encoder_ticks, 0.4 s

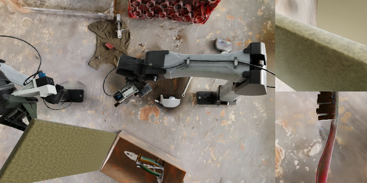R joints 82 110 91 -55 -17 -45, 10 27 125, -26 29 -92, 78 63 -2, 13. L joints -114 18 50 -35 23 -89, -130 265 376, -72 -69 -6, -4 -4 100, 0. Camera -82 -3 715, 16 2 -99, 2 -100 -2
2982,3303,3082,1417,1852,1541,13,755,2256,2612,1651,2305,1038,0

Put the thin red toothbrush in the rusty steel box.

3203,3123,3046,1410,2017,1988,0,755,2256,2612,1651,2305,1038,0
